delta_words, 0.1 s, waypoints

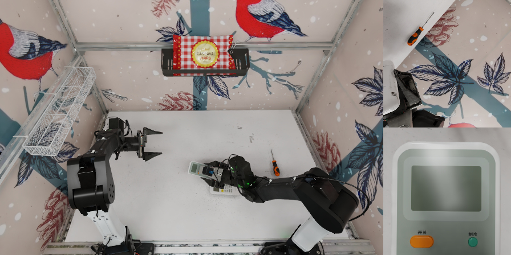R 59 792 419, -78 43 46, 26 -45 85, 56. L -133 698 498, 94 26 22, 5 -75 66, 83. Camera 885, 0 77 64, 100 0 0

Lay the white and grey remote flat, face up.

R left 2 up 4 away 5 tipnear 4 cw 7 tipright 2 close 14 L left 22 up 7 near 4 tipnear 4 ccw 3 tipright 3 open 1
